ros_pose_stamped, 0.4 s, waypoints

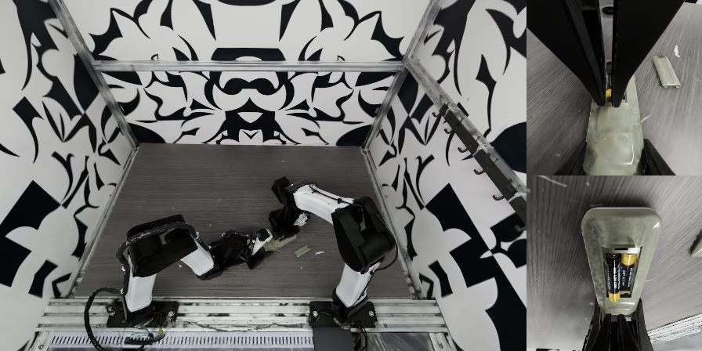R 241 -108 52, -16 28 -94, -87 -50 0, 5. L 217 -74 12, 43 -77 -48, -88 -48 0, 50. Camera -135 -49 871, 62 -1 -78, 0 -100 1
right_pose: {position: {x: 0.2409, y: -0.1079, z: 0.0525}, orientation: {x: -0.853, y: 0.495, z: 0.144, w: 0.082}}
right_gripper: {position: 0.0050}
left_pose: {position: {x: 0.2173, y: -0.0741, z: 0.0123}, orientation: {x: 0.740, y: -0.438, z: 0.440, w: 0.258}}
left_gripper: {position: 0.0496}

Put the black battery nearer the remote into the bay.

right_pose: {position: {x: 0.2389, y: -0.1063, z: 0.0452}, orientation: {x: -0.853, y: 0.495, z: 0.144, w: 0.083}}
right_gripper: {position: 0.0043}
left_gripper: {position: 0.0383}
